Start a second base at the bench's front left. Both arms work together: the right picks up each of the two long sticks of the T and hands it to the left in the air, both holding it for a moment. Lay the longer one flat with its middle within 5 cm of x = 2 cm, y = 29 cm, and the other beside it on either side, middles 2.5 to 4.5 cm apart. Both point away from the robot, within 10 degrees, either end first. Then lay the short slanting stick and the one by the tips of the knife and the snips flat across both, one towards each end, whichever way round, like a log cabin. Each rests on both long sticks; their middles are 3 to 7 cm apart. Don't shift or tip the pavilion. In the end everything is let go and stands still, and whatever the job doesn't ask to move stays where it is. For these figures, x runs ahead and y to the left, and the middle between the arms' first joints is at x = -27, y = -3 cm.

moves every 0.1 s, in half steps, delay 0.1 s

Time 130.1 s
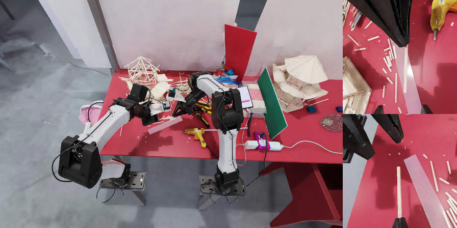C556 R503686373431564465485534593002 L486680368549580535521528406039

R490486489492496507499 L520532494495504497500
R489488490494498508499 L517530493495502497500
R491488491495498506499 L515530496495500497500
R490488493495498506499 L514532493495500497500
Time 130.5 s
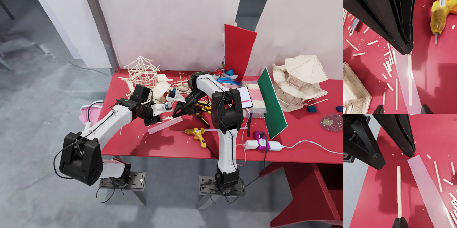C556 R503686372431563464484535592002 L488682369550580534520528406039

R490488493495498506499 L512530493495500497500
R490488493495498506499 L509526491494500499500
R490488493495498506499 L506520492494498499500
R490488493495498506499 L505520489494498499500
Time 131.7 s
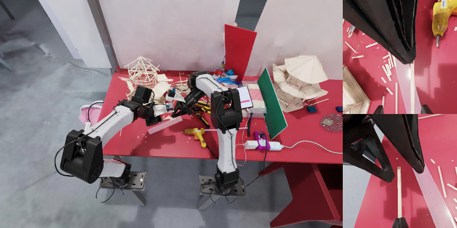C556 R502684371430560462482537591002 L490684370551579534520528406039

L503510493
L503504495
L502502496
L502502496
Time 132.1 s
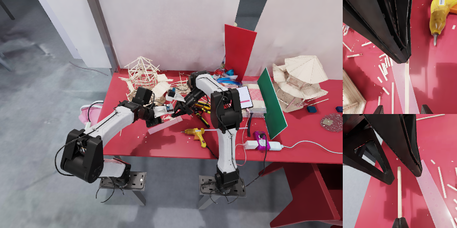C556 R502684371430560462482537591002 L490686369550580533520527406039

L504500497
L504500497
L502500496
L502500496
L502500496
L502500496
L502500496
L502500496
L504500497
L502500496
L504502495498500499487
L504502495498500499487
L504502495498500499483
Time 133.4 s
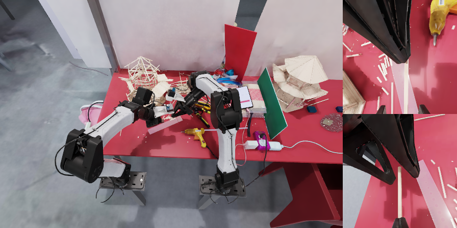C556 R502684371430560462482537591002 L490686369550580533520526406031

L502502496498500499490
L501502498500500500487
L501502498500500500492
hold
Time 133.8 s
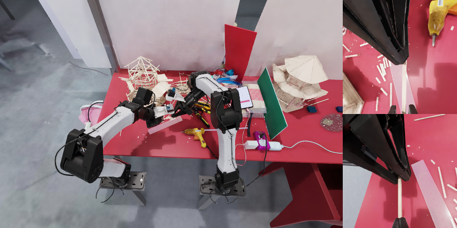C556 R502684371430560462482537591002 L490686368551580533520526406012

hold
hold
hold
L500498500500500500489
L500498500500500500489
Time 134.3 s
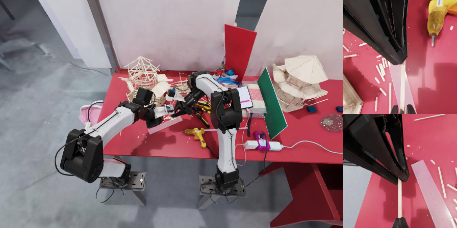C556 R502684371430560461482537591002 L490686368551580532520525405006

hold
hold
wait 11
R500500500500502500515
R500500500500502500515
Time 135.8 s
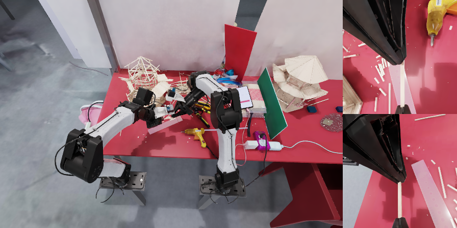C556 R502684371430560461481537591004 L490686368551580532520525405002

R502500501500500500511
hold
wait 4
R507494503
R514484507
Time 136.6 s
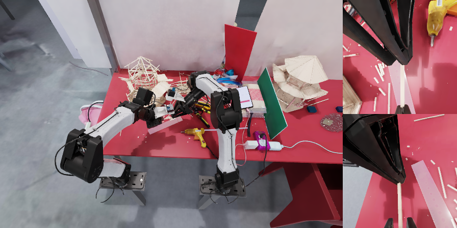C556 R502684371430560462482537591016 L490686368551580532521525405002

R526472515501502498500 L490498498
R538464518500506496500 L479500497
R542476524498518490500 L461504493500494500498
R538492527493528486500 L445506489498488499498
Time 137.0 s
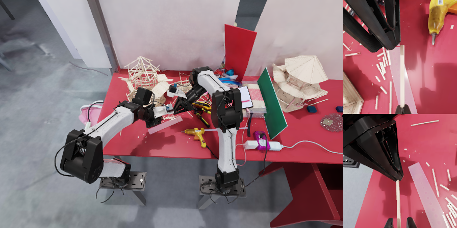C556 R504679374428560464484535592016 L489685369550580533521526406002

R529508527492536479500 L441518485496476498498
R522512533494542475500 L442532481490468498498
R521510539499548475506 L446538483487460498498
R522508546501552474506 L443534493489450499498
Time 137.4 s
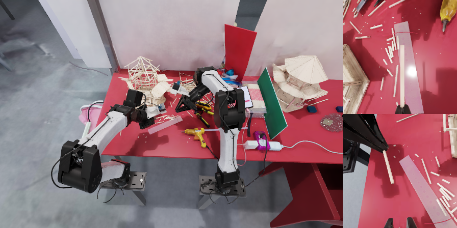C556 R507681378428563471501543590017 L480686368547579540533526409002

R522510551504554473500 L440532500492444498498
R520512556504556473500 L437530503495442497498
R519514558503556475500 L433530506495440497498
R518514560505556476500 L433530506495440497498
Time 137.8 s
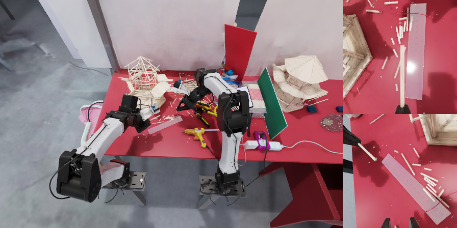C556 R509684383430570486527544585021 L472689367537580547554523419002

R517512561505558476500 L434530504495440497498
R516510561507558477500 L435532502496440498498
R513506561508558477500 L434532500496438498498
R509506560509558480500 L432532499497438496498
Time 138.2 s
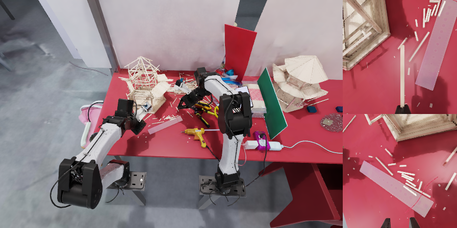C556 R511688389437578499553544573021 L463692367525581553574520436002

R509504560511560481500 L430534498499438497498
R510504562511560481500 L429534495499438497498
R510500562513560482500 L430536493499438497498
R511498565514562485500 L430536493499438497498
